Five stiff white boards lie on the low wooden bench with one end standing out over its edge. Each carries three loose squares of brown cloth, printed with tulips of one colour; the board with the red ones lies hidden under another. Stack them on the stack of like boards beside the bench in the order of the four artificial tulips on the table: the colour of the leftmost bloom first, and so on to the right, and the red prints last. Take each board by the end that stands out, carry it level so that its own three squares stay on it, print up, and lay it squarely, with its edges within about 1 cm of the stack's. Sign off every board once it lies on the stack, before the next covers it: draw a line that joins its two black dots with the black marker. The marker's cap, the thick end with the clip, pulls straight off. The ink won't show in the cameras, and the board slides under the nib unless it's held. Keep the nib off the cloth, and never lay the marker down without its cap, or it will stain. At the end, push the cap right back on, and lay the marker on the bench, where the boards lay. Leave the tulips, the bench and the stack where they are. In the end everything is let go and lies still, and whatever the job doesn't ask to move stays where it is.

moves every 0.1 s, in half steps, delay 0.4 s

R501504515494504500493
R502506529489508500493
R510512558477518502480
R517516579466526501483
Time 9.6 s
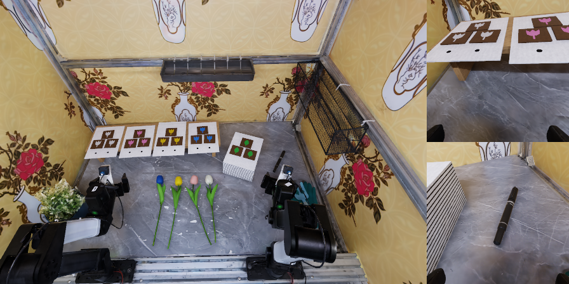C550 R569704373523537590595511472092 L388695370476528593597514521092

R525526587456534503474
R527540577450540503482
R525550546452536502484
R523550522458530502492
R520538491470522500500
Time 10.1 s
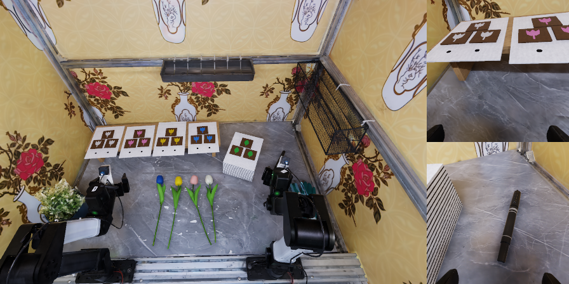C550 R570704384527545585594508466066 L388695370476528593597514521092

R515520484480516498500
R509508484489510498500
R506498494495508498500
R504492501499506498500
R504488505
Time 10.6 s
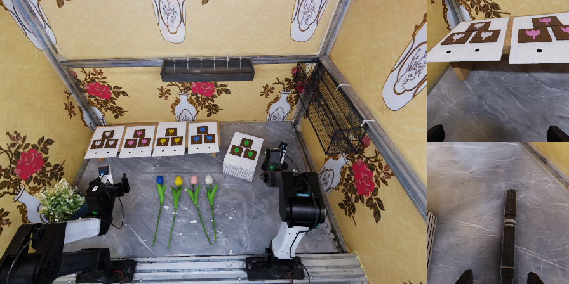C550 R573710394538562568587501451046 L388695370476528593597514521092

R504488505
R505488507
R503488508
R502490506
R501496502
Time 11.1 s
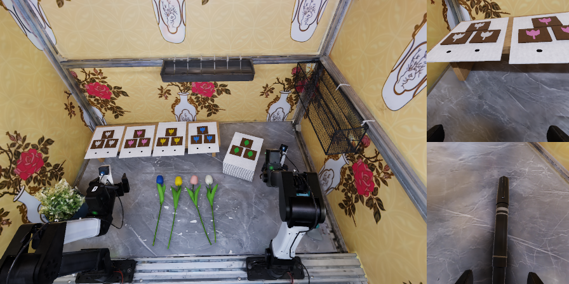C550 R574712392540565565586499449046 L388695370476528593597514521092

hold
hold
hold
hold
R503510509
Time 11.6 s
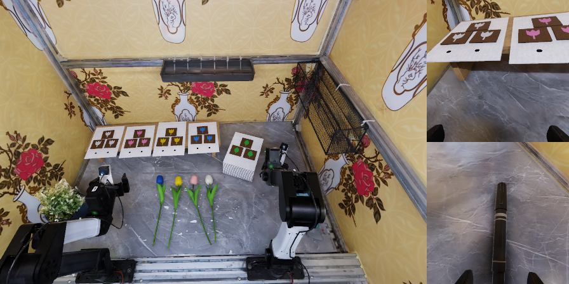C550 R574710393541564565585498447046 L388695370476528593597514521092

R510520518
R516530526
R517538530
R520536533
R521532535504500501500
R519528536
R517526534
R510514522504496501485
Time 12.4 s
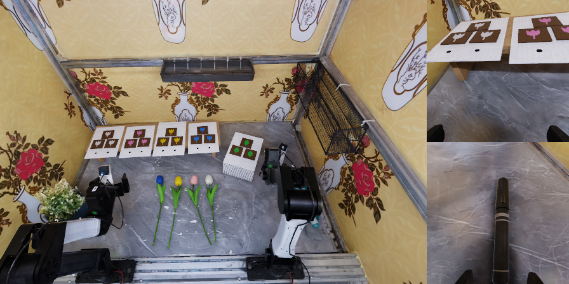C550 R575715396542566563585497447046 L388695370476528593597514521092

R504504511504496501485
R501504502502494499476
R501504502500494500484
R501506502500496500491
R502506499
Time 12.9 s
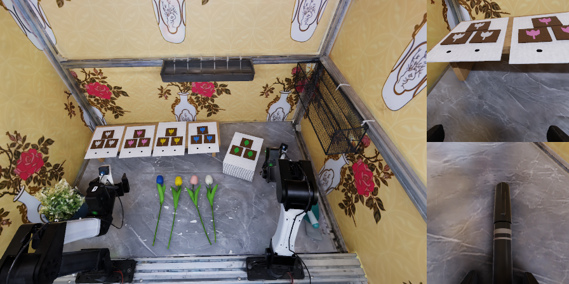C550 R578719400543564563584498445035 L388695370476528593597514521092

R500506500
R502506499
R500506500500496500484
R502506499500496500484
R501508497500498500486
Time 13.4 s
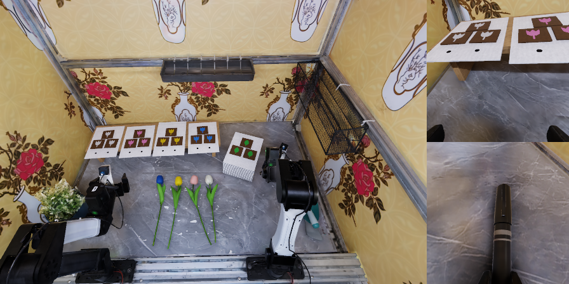C550 R578719401543564564584498445016 L388695370476528593597514521092

R501510496498498501486
R501510496498500501486
R502486499505500496490
R504464501511500494490
R497424484510500492490
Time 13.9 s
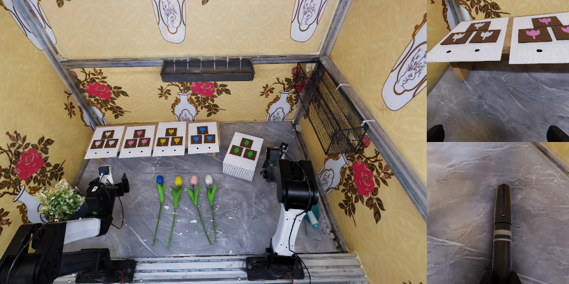C550 R578719401542563565585499447015 L388695370476528593597514521092

R489384470508500493490
R478352457509496495490
R472346451507492495490
R456390435497474497490
R443432425486458496490
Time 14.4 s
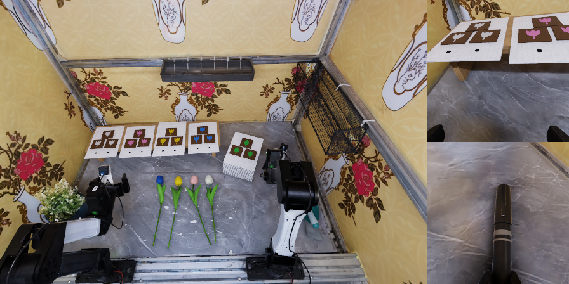C550 R578717400542562566585499448015 L388695370476528593597514521092

R423466421480434498490 L520486502497508497500
R407476423480414498490 L539472503494516494500
R392476428485396499490 L580452499483536489500
R380476430489386498490 L616444497472552482500
R366478433491378499490 L641464486460568484494
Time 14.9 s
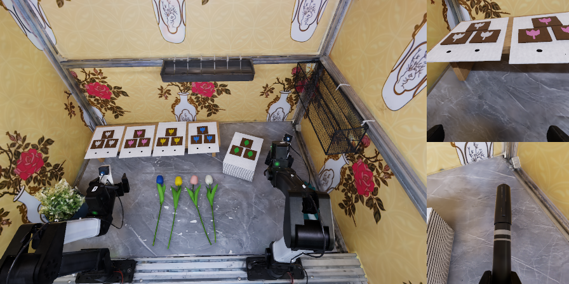C550 R572690391534556576591500459015 L388696370476529593597514520092

R355480433493374498490 L654496473449578488494
R347484433492376501490 L659532463444588499487
R341480435496378501490 L664540459451596505490
R337486437497382503490 L668536459464608511482
R333496430495386504490 L670526459474618511487
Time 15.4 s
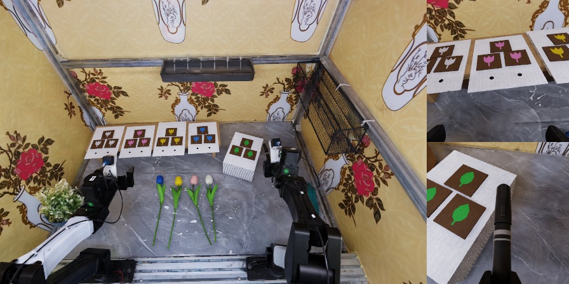C550 R555686380488562578598498517015 L405680372503533594599509494088

R334498432496392506490 L672512458482624510481
R337496435498398507490 L671502456488626508487
R341496440498402507490 L670498452492626507481
R346496442496406508490 L662500449492624507487
R378492450496426508490 L626502449493600505489
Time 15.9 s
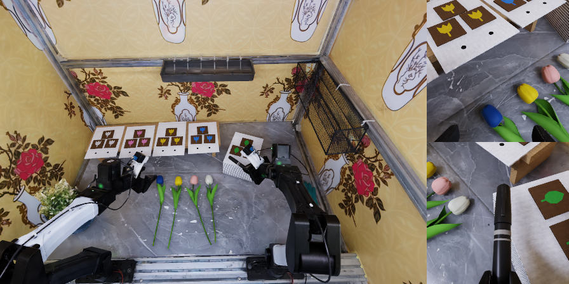C550 R527687371442565549563499577015 L435686368551557565577503437063

R410488456496442508490 L590502449492578501495
R456484460496466506490 L540502452492548501500
R480478469496482506490 L514496463493528498500
R493478473494492506490 L503496471495514498500
R493478475494494506490 L503494480494510496500
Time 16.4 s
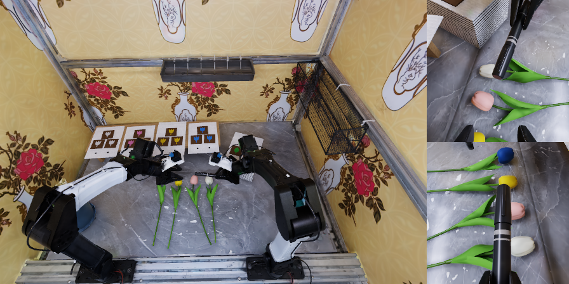C550 R498691365425565509510499599015 L466687365576564515518502402038

R492478477494494506490 L505494483496508495500
R491478476491494505490 L505494485496506495500
R491478476491496505490 L504494488496506495500
R492478477491496505490 L504494488494506496500
R494478483494498506490 L504494488495504498500
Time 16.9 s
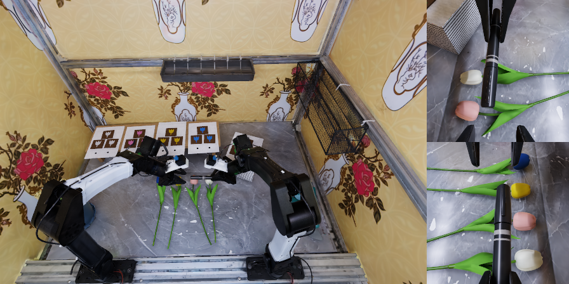C550 R495691364424565503501497600015 L468687362576565504504501400037

R494478489 L504496492
R495482493 L503496497
R497486497 L502494499
R497494499 L503496501
L503496503
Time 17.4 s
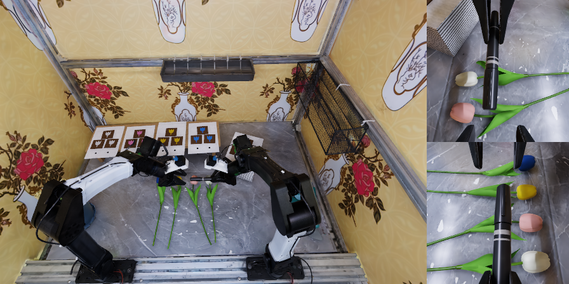C550 R495690361423564500500501600015 L469687360577564501502499400037

L503496501
hold
hold
hold
hold
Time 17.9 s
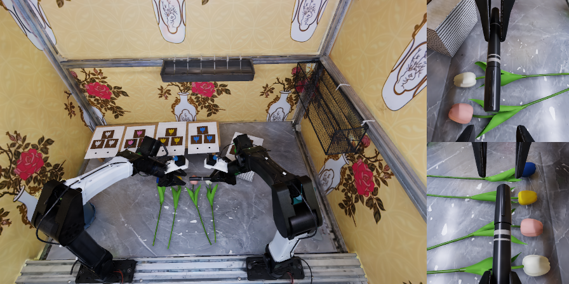C550 R495688361422563499499500600015 L469687360577563500502498400037

hold
R495502498499498498490 L502502499
R490500495500496500490 L506502498
R482498492498496501490 L509504497499498503500
R480496492497496503490 L511504496
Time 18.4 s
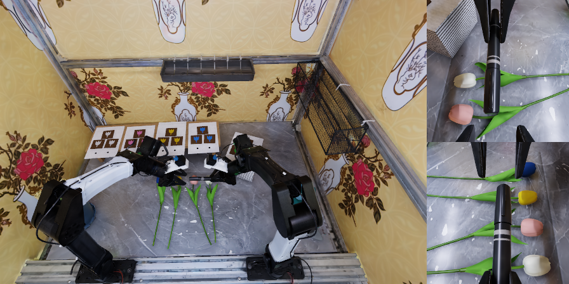C550 R494688360422563499500501600015 L469687360577563500502498400037

R478496493 L512504498499496504500
R479496495 L513504500499494504500
R482498496496500501490 L511504502499494504500
R485498499 L510502505501494504500
R492498503 L504502511503492503481
R498498507 L499502515503492503481
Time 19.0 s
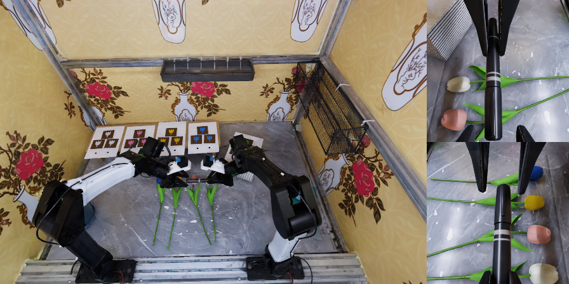C550 R491687358422562496497503600015 L472687357577564498500496400037

R499498509 L497502516504494501472
R500498511 L496502512503496501481
R500498511 L495502510503496501485
R500498511 L495502510503496501485
R499498509 L495502510503496501485
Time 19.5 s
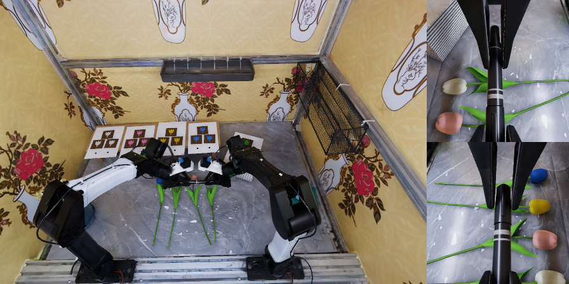C550 R489687357422562494497505600015 L473687357576565498502494400018

R503502509503502501490 L491504512
R508504510502502499490 L485506512503496503490
R513504512 L482508510503496503490
R519506512502504499490 L477508512504496505490
R526506514504504499490 L469508513503498503490
R534506513 L462508513503500503490
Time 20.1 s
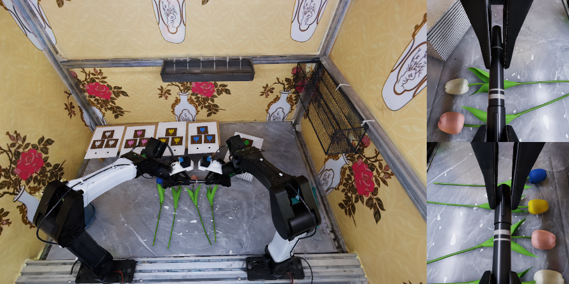C550 R489687357422562495497504600015 L473687357577564499503495400016

R544508516506504498490 L453510517503500503490
R553510517506504498490 L445510518503500503490
R544510510 L455510510
R532512501501500497490 L466512499499502504490
R516510492 L484510491
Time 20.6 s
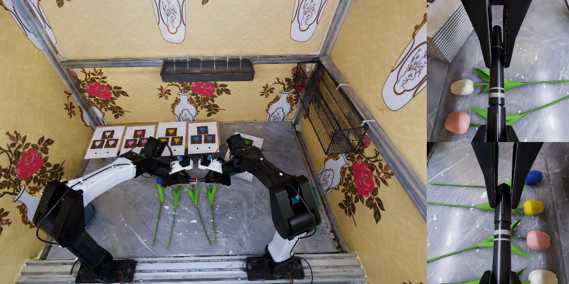C550 R490687359422562497498502600015 L472686359577564501502499400016

R507510489 L494508489
R506510487 L495506491
R506510487 L495506491
R506510487 L495506491
R506510487 L495506491
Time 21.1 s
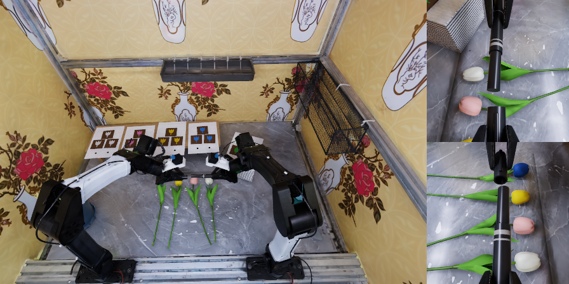C550 R496687363422562502500497600015 L466687362577564504503502400016

R505510490 L495506493
R506508492 L496504495
R504508492 L498504494
R502506493 L499502496
R501504496 L499502496
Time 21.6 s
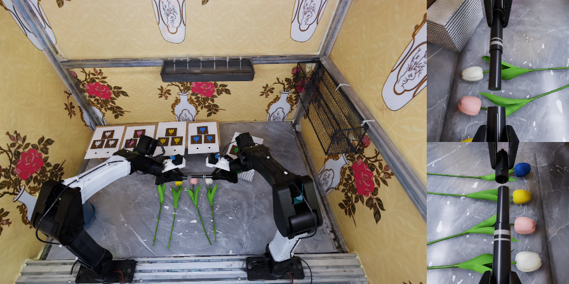C550 R496687362422562501499497600015 L466687362576565503502502400016

hold
hold
hold
hold
hold
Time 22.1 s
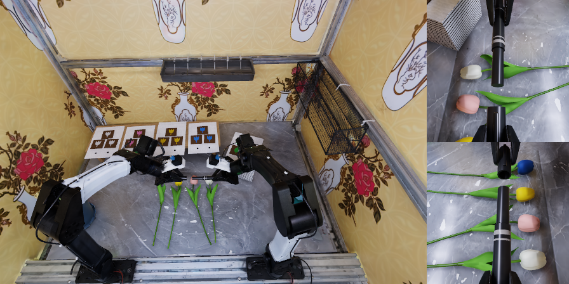C550 R497688361422563500499499600015 L465688362576565502502501400016

R511494502496512495490 L484502502500492500490
R523488505491524493490 L467504503502482499490
R542468517483552483490 L430512512502462499490
R560450532476576475490 L405512525506444498490
R570446537466594465490 L384516537508428499490
R575450537459606462490 L376518546509420501490
R581462541452614455490 L374518551509416501490
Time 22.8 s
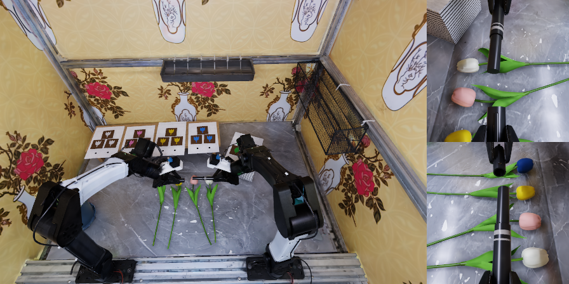C550 R498687361423563502504502600015 L461690360576565504507498400016

R586474538447620453490 L371518556509414501490
R593478535447622457490 L368518558509412501490
R596484532446622462490 L365518556510412503490
R596490525445620471490 L373528554508418504490
R590488521450618478490 L378538550506424504490
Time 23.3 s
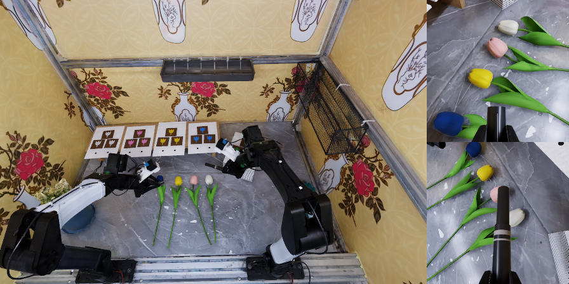C550 R509677366443579523556517581015 L438696361568565535548496413016

R590484519452618485490 L405560549508440504490
R585482519457616492490 L428578549508456506490
R579484519458614500490 L459576544510472505490
R574486516460614508490 L476558545515484505490
R567488516462614513490 L480526545522488507490
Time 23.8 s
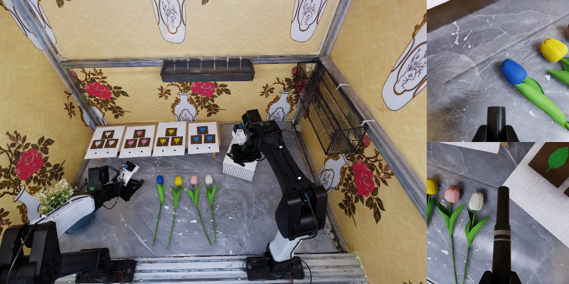C550 R522672373473594522595523522015 L415704365543567561584495445016

R561488516466614517490 L483512542520490508490
R553486517468614524490 L483506529513490506490
R550486521470614530490 L483500525508490506490
R547484519475614532490 L485500518505490507514
R545484518479614535490 L486500515505492507500
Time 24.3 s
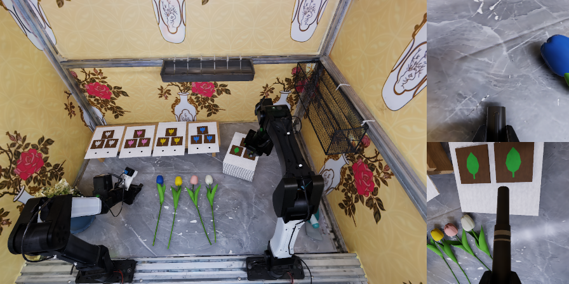C550 R536668378479597515584526452015 L410719369537566565589495455016

R542484521481612536490 L486500515504492505519
R541482526486610539490 L486500515504492505508
R533482527492592531490 L484476514506492504500
R526480525497574522490 L479454512508492506500
R512480523502546512490 L481416500510492503500
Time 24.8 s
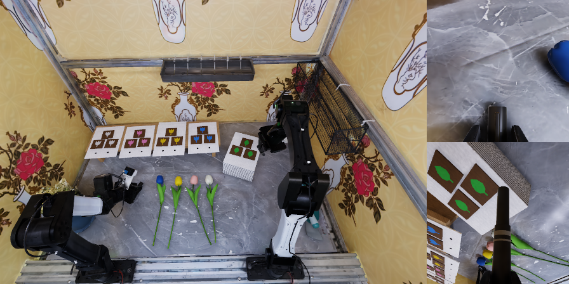C550 R546666380469594516527524407015 L410719370536564568590497456030

R507486519503526503490 L484388491508490499500
R507490514504514499490 L524402489505482483500
R510492509505510496490 L560432489501476468500
R510492509504506494490 L605476503498462446505
R509492507504506494490 L625494517502446429505
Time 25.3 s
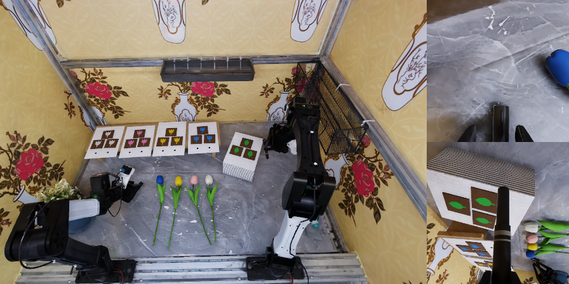C550 R550665382462589524478516404015 L408712370534562571591499458035

R511492507504504494490 L632470549516430414506
R511492507504504494490 L625432577532414404500
R510492505504502492490 L618404592543404394506
R508492504504502494490 L616390594551398386500
R505492502504502494490 L615382591553396379505
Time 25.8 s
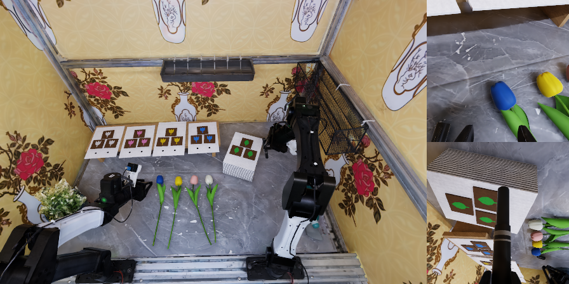C550 R550665383461589525474516405015 L428704366539554574592479467040

R503494501 L610388578552396378500
R500496500 L603402563546400380505
L597424551539404384500
L590448538531412396505
L585468529526418406500
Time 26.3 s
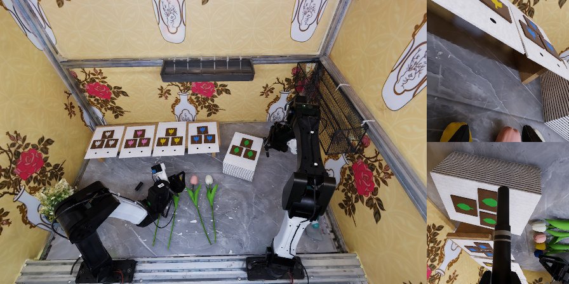C550 R551665384464589527473518405015 L462701377524527593577436498048

L557488516516434431500
L532508506507450455500
L497516497501464478500
L482510496499476490500
L483512493497484499500
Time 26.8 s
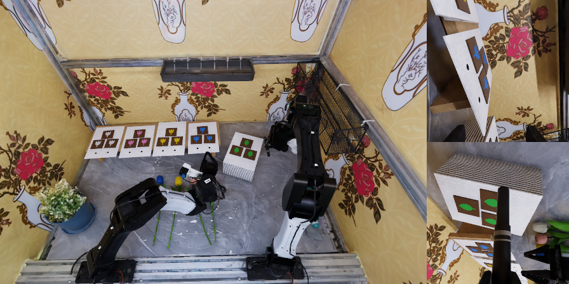C550 R551664384465589528473519406015 L491686389486499599517402502054

L489512493498490501500
L492508494498492501500
L494508496498492501500
L494508496498492501500
L494508496499492503500
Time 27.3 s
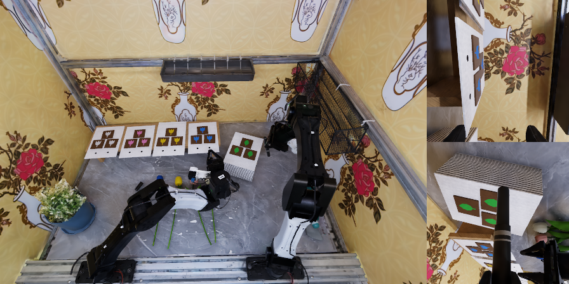C550 R551664384465589528473519406015 L493685390471500596501400500054

L497506497499494503500
L499506498
L502506499
L504506499
L504506499
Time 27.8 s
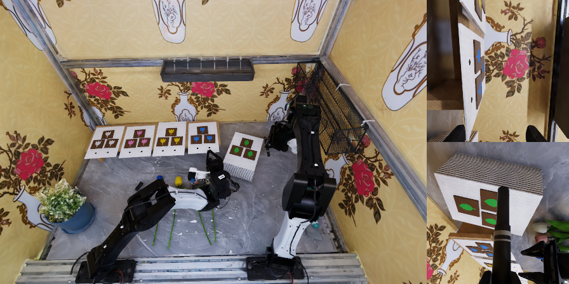C550 R551664384465589528473519406015 L492685389469500595501400501054

L504502499
hold
hold
hold
hold
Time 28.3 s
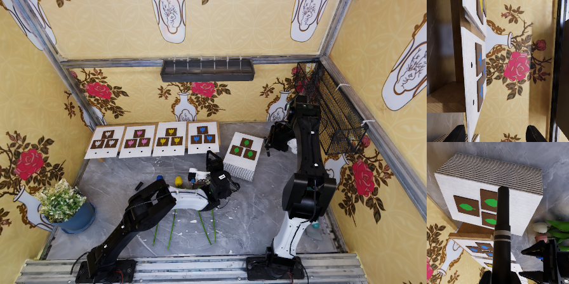C550 R551664384465589528473519406015 L492686389467500594502400501054

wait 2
L492524507498500501500
L483550512497500503500
L473568520
L466576523
L467554537
L472526548502496493500
L483502555504496492500
